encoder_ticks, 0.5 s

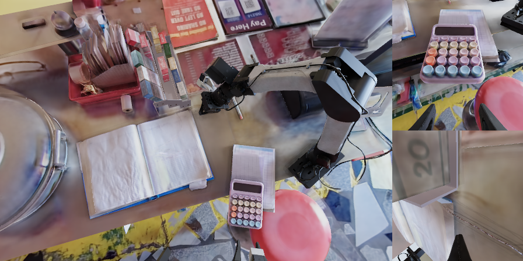R joints 18 113 66 -19 -29 44, 382 -191 175, 20 57 -79, -28 -74 -61, 0. L joints -116 117 61 -6 -54 -57, -53 -27 183, 61 -60 -52, -70 -71 0, 55. Camera 154 4 910, 24 -18 -95, -62 -79 -1
2253,3336,2804,1834,1720,2551,0,729,3382,2740,1981,1432,1400,55

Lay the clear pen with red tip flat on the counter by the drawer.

2253,3336,2804,1834,1720,2551,0,731,3384,2735,1981,1424,1395,55
